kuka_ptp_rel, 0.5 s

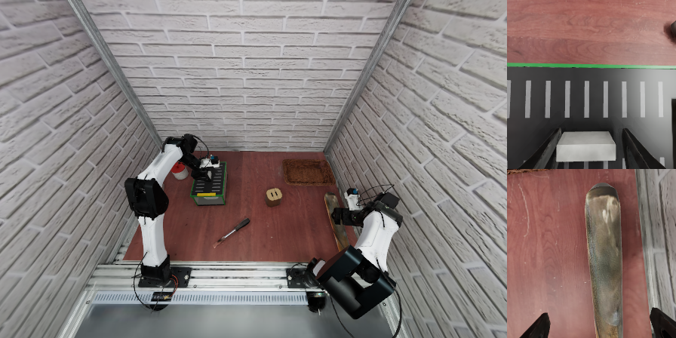R joints -48 72 58 -58 -17 -42, 218 -468 142, 42 -2 -91, -6 -100 0, 95. L joints -6 128 123 -82 30 79, 433 172 144, -1 -50 -86, -100 -5 5, 60. Camera -52 -55 810, 62 -1 -78, 0 -100 1

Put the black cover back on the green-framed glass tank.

R: GRIP(94.2)
L: PTP_REL {A1 -0.18, A2 -1.89, A3 -3.13, A4 1.39, A5 -0.32, A6 -0.32}
L: GRIP(60.3)
